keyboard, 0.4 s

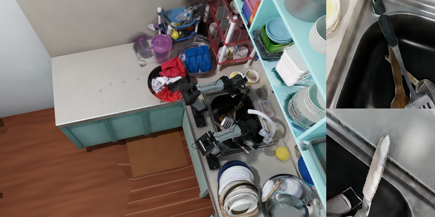R 513 1711 568, 28 95 -9, -65 12 -75, 47. L 495 1669 923, 44 86 26, 50 0 -86, 39. Camera 1964, 0 90 43, 100 0 0

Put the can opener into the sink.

R> f1
